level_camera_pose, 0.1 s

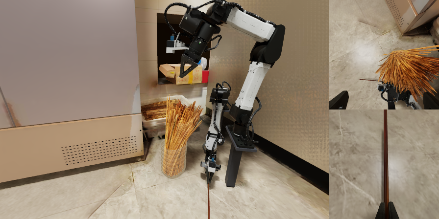R 229 621 591, -21 67 -71, -97 -3 26, 5. L 76 76 630, -45 89 8, 18 0 98, 94. Camera 681, 0 35 94, 100 0 0
R557655398479567429403497526005 L519519408455589508518500598094

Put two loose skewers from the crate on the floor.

R557658392484571431402499521001
